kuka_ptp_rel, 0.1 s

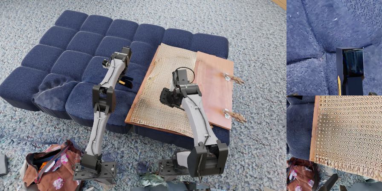R joints 4 72 68 -62 -15 25, 282 -142 213, 37 30 -88, -23 -89 -40, 15. L joints -16 152 149 -77 -22 -74, 541 119 82, 27 31 -91, 85 -53 7, 79. Camera -156 -9 963, 53 -4 -85, -4 -100 1

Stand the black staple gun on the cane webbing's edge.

R: GRIP(15.2)
L: PTP_REL {A1 0.41, A2 1.00, A3 1.02, A4 -0.11, A5 0.19, A6 0.33}
L: GRIP(80.0)
